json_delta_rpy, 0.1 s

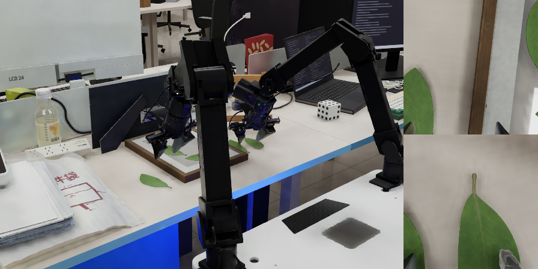R 411 -156 16, 44 -13 -89, -30 -95 -1, 59. L 399 165 69, 39 6 -92, 13 -99 -2, 58. Camera -610 830 627, 73 -57 -39, -62 -79 0

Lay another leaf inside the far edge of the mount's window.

{"right": {"position": {"x": 0.7, "y": -0.1, "z": 3.8}, "rotation": {"roll": 0.0, "pitch": -0.1, "yaw": 0.1}, "grip": 0.68}, "left": {"position": {"x": -11.6, "y": 9.1, "z": 0.8}, "rotation": {"roll": 0.2, "pitch": -1.2, "yaw": 1.1}, "grip": 0.67}}
